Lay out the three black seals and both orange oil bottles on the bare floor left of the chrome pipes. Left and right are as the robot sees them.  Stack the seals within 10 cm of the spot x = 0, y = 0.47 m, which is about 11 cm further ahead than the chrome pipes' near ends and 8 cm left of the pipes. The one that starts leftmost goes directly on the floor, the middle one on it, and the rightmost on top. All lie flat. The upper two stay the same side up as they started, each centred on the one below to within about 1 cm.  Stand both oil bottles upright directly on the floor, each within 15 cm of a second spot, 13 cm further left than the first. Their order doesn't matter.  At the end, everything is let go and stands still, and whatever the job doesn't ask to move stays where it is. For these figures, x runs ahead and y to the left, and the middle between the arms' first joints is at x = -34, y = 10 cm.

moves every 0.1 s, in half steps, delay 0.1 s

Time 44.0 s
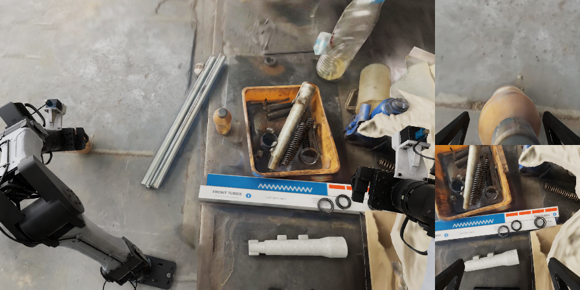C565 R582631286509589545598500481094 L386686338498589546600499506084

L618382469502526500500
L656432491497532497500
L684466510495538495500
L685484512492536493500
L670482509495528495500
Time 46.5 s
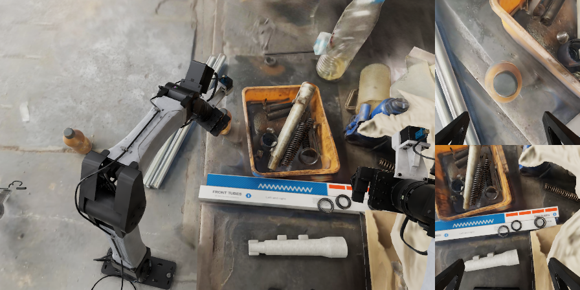C565 R582631286509589545598500481094 L499675349533589532573498431084

L496478509506496499500
L496478509506496499500
L495478507504496499500
L495478507
L495478507
L495478507
L495478507
L495478507
L495482505
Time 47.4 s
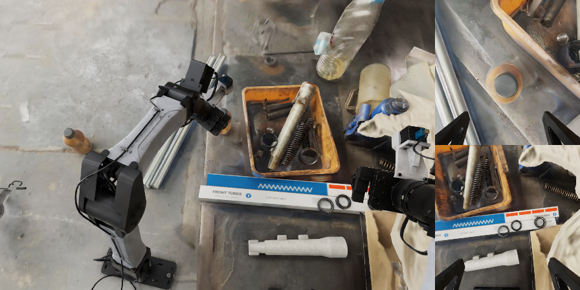C565 R582631286509589545598500481094 L499674350533588533573499431084

L495488503
L494492499
L494492499
L494492499
L494492499
L494492501
L496492501
L498508502
L501526506
L509554512
L516584517
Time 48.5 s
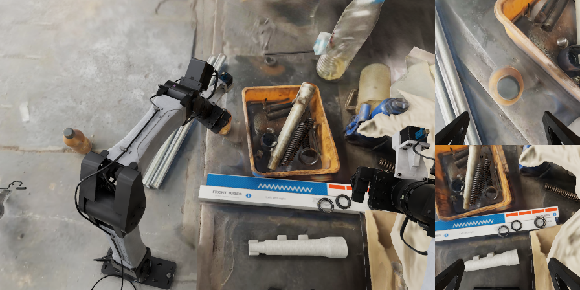C565 R582631286509589545598500481094 L499673351533588535574499432084

L523602524
L529606533
L534588534
L535572529
L527544519
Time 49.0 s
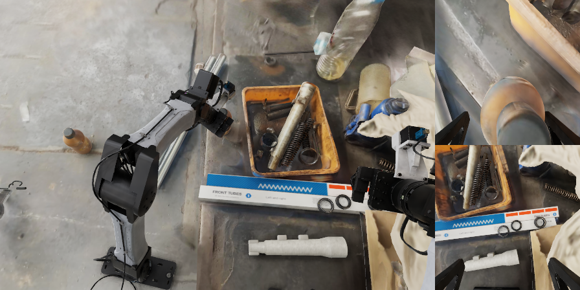C565 R582631286509589545598500481094 L502691356531589533575499433084

L517520513
L511508506506500499460
L509506502504502501460
L508508498502502502476
L502508500500500502489
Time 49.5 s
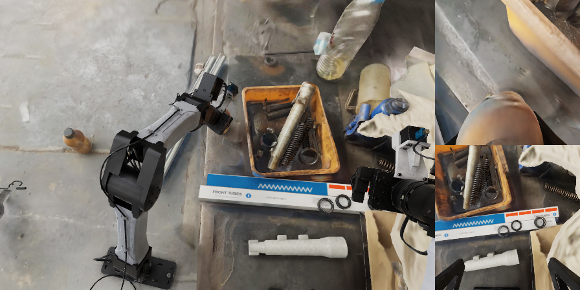C565 R582631286509589545598500481094 L504694358532588535574499433055

L502508500500500502489
L502508500500500502489
L502508500
L502508500
L502508500
L504508499
L504508499
L504508499
L502508500
L502508500
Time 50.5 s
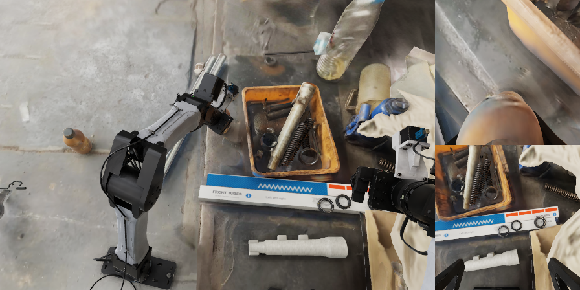C565 R582631286509589545598500481094 L504694358531588535574500433055

L502508500
L502508500
L502508500
L502508500
L502508500
L502506500
L502508500
L502506500
L502506500
L500508500
L500506500
L502506500
L502506500
L500506500
L500506500
L500506500
L502506500
L498480500
L494456499
L465416501500496500490
L435378502500490500490
L389376505503476497490
L344382507507464496490
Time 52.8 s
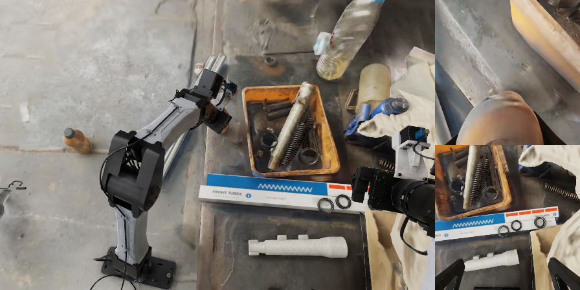C565 R582631286509589545598500481094 L501691358529590532576499435055

L321396503509456496490
L317422496508454498490
L325444492506454499490
L330452491504456499490
L329448495506456499490
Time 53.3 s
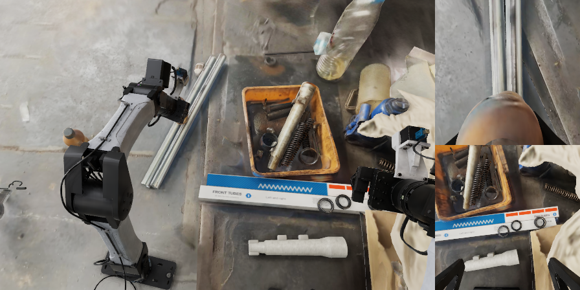C565 R582631286509589545598500481094 L466682360518590540592500461055

L328440498510454498490
L329438495510454500490
L331438495510456500490
L346454496511462502490
L355470502511466502490
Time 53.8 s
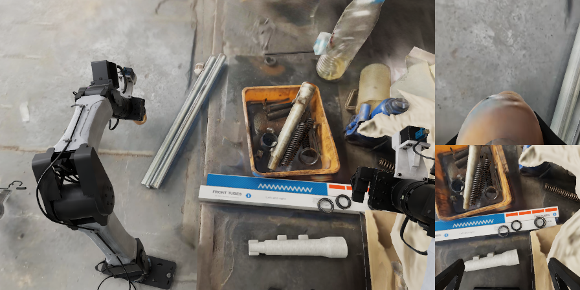C565 R582631286509589545598500481094 L431682360504590543600499492055

L393506506511478502490
L425536512511488502490
L462536512511498502490
L484526510508502500490
L493504514511504502490
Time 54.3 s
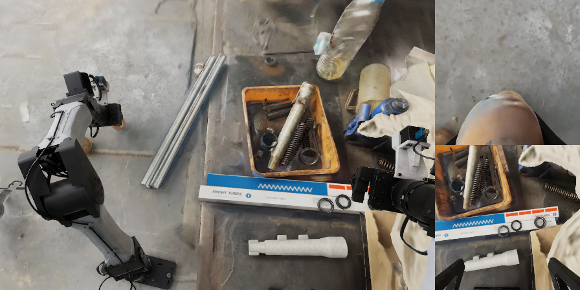C565 R582631286509589545598500481094 L414692359498590543600499506055

L493492516513504503490
L494492511513504501490
L496498509511504502490
L495498507508504500490
L495498507508504500490
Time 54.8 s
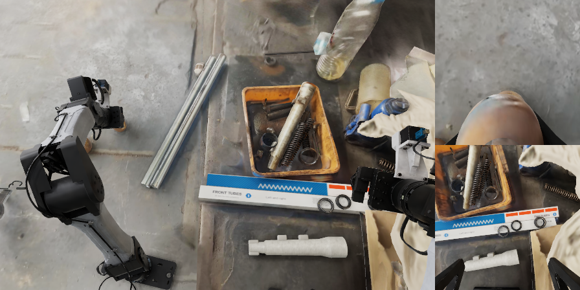C565 R582631286509589545598500481094 L413694360497590544600500506055

L495496507506504501490
L497496505506504501490
L497498505
L497496503
L497496503
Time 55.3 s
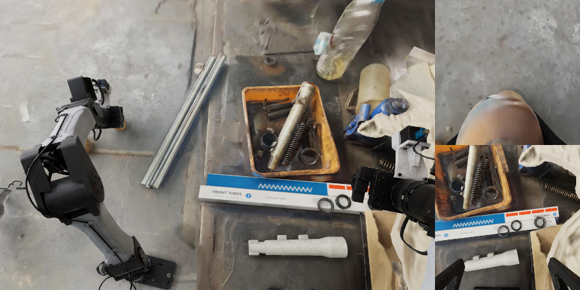C565 R582631286509589545598500481094 L413695360497589546600500506055

L497496503
L497496503504504499532
L497496503504504499532
L498498500502504500521
L500502490
L499504488
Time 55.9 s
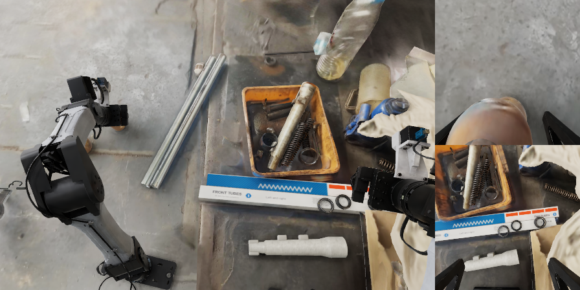C565 R582631286509589545598500481094 L413694363496587549600501506085

L501504485495502497500
R498522500502508500500 L501484475495502497500
R497542503506516499500 L502464463495502497500
R491574504512530497492 L504426440495502497500
R492584510519542492492 L503390420495502497500
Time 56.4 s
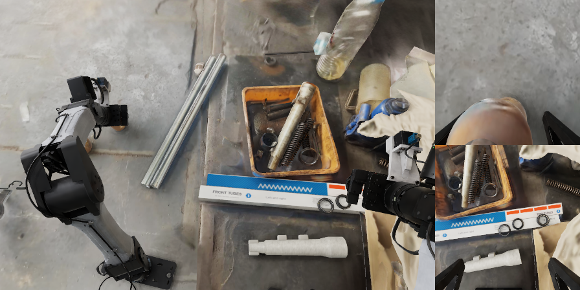C565 R581638285509590543598500478093 L413694362496587548600501506085

R497590517526552488490 L494352405
R507588525530558486494 L486338397500498498500
R514586530532564485491 L457364386500490498500
R515582532534566485494 L433390379497482497500
R515582532535566480492 L413418371495478495500
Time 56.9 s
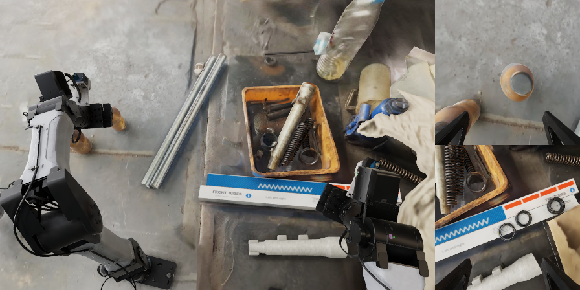C565 R576663284525587542589497455078 L407672348493587549599501511085

R514580530534566478495 L407428373495476495500
R516576527532566479492 L413426379497476497500
R518578525530566479494 L416420383502478498500
R519544521527550482500 L428418393502480500500
R520508516526536486500 L436422401504484499500
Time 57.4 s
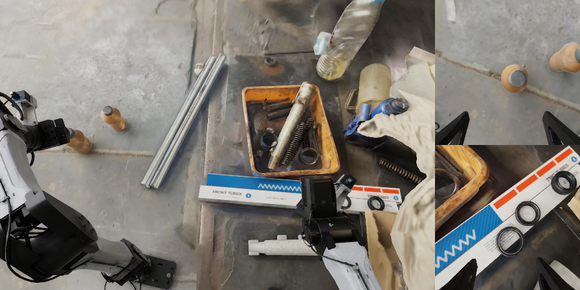C565 R574685286546580537571492430066 L383663326484589544594501534085

R520480516525522491500 L473438432504494499500
R517480511517514492500 L504456460
R513486503509508492500 L524468480502506498500
R510490500505506493500 L528468488502508498500
R510490500505506493500 L526468488504506499500
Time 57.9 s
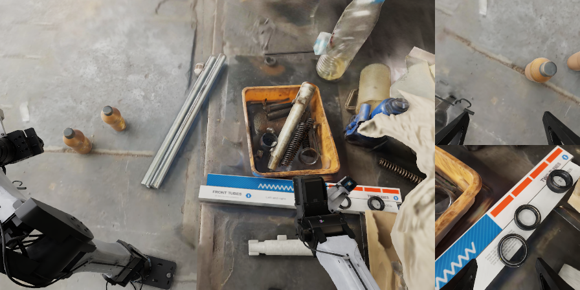C565 R576685288552576539563497422066 L374658316480589542591501542085

R510490498505506493500 L523466491504506499500
R510490498503506493500 L523466491504506499500
R510492498503504493500 L523466491504506499500
R508492498503504493500 L521466492504506501500
R508492498503504493500 L521464492504506501500
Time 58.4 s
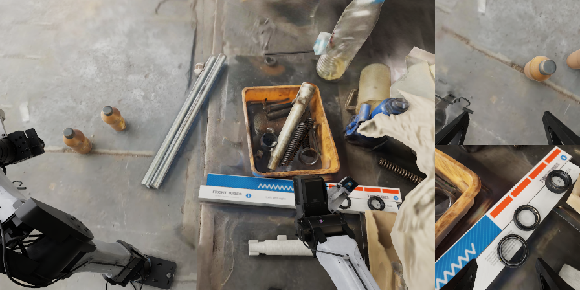C565 R576685288553576539562497422066 L375659316481589542591500541085

R508492498503504493500 L521464493504506501500
R508492498503504493500 L521464493504506501500
R508492498503504493500 L521464492504506501500
R508492498503502493500 L521464492504506501500
R506494499 L521464493504506501500
R504496499 L521464493504506501500
L521464492504506501500
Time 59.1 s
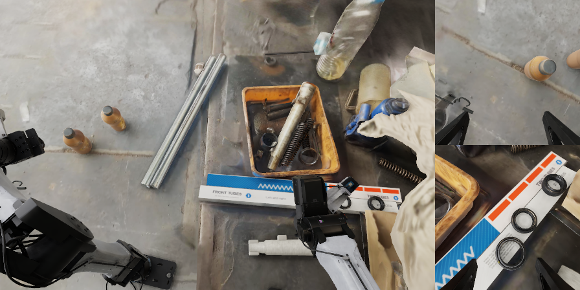C565 R577684288555574539561496421066 L375659316481589542591500541085

L521464492504506501500
L521464493504506501500
L521464492504506501500
L521464492504506501500
L521464492504506501500
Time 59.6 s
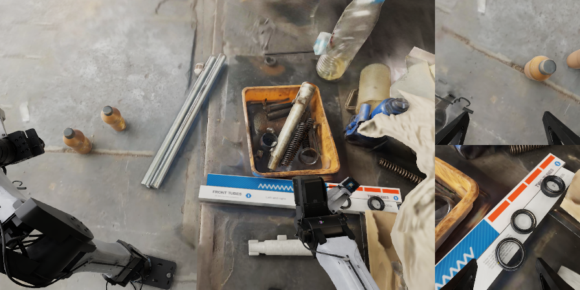C565 R577684288556573539561497421066 L375659316481589542591500541085

L521464493504506501500
L521464493504506501500
L519466494506504501500
L517470494504504501500
L517470494504504501500
L517472492
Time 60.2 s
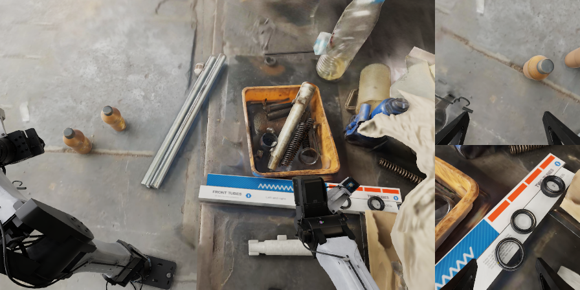C565 R577684288556573539561497421066 L375658316482589542591500540085

L515470493
L515470495504504501500
R502506500 L515470495504504501500
R506510501 L515472495504502501500
R508512500 L515472495
R509514504 L515472495
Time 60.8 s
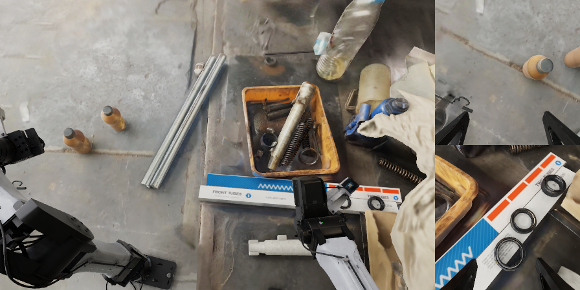C565 R577685288556573539561496421066 L375658316482589542592500540085

R511514504 L515472493
R511514504 L515474493
R511518504 L515472493
R509520506 L515474495
R508520507 L515472493
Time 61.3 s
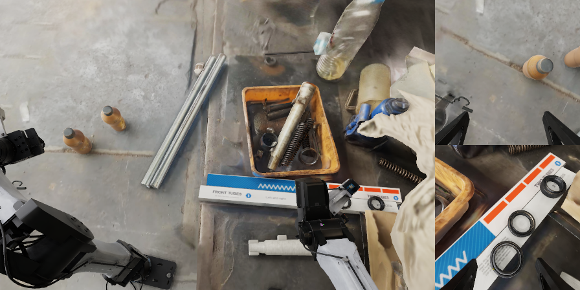C565 R579686288557572540561496421066 L375658316482589542592500540085

R505522505 L515472493
R503524505497500507500 L515472495
R501524504497500507500 L515474495
R499526504497500507500 L515472495
R499528504 L515474493
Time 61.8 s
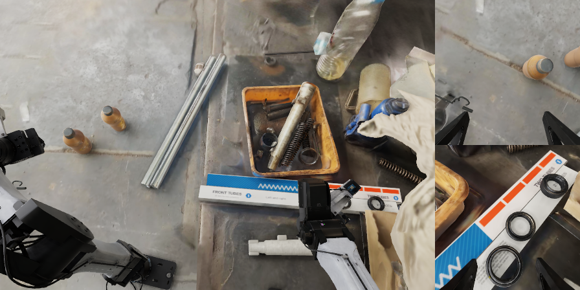C565 R580689288557572540561496421066 L375658316482589542592500540085

R499528504 L515472493
R499528504 L515472495
R497526505 L515472493
R497524505 L515472495
R498526502 L513472495
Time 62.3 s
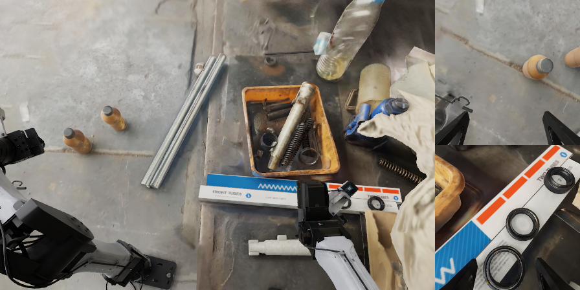C565 R581692288557572539561496421066 L375658316482589542592500540085

R500500500500500500500 L515472495
R500500500 L515472495
L515474493
L515472493
R502500500498502500462 L515474495
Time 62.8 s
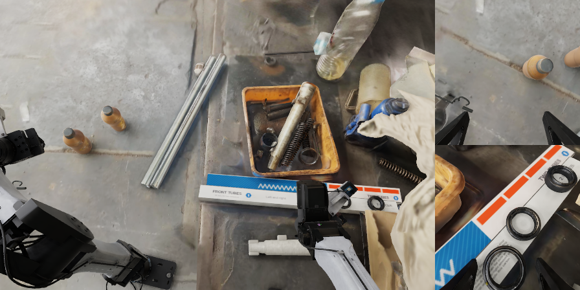C565 R581693288557572540561496421066 L375658316482589542592500540085

R502500500498502500462 L515474493
R503502497498502500479 L515474493
R503500497498502500486 L515472495
R502500498498502500486 L515472495
R502502498498500500486 L515474495
R502476498497498503490 L515474493
R502450498495496505490 L513472493
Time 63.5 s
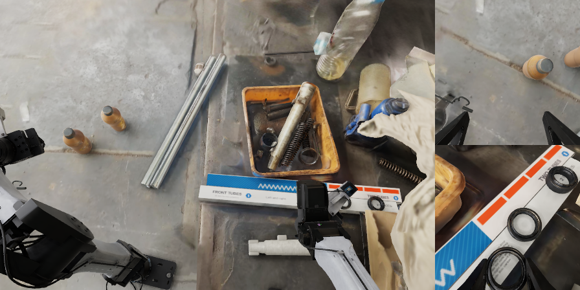C565 R581693288557572540561496421043 L375658316482589542592500540085

R477414505497472507490 L515474495
R454390514500452508490 L515474495
R399420517497438507490 L513472493
R357462522491434504490 L515474493
R325502525486432503490 L515474495
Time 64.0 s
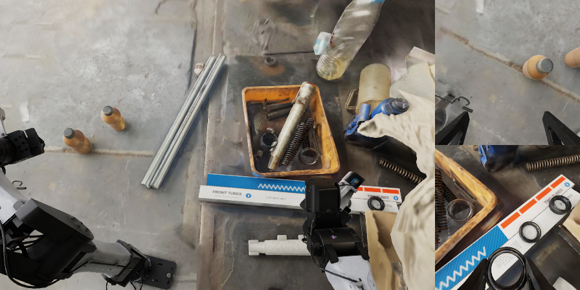C565 R573675291546570554576500435043 L375658316482589542592500540085

R329512524488442503490 L515474495
R334502529495448505490 L515474493
R334494535499452506490 L515474495
R333490540502454508490 L515474495
R327490543504454509490 L515474495
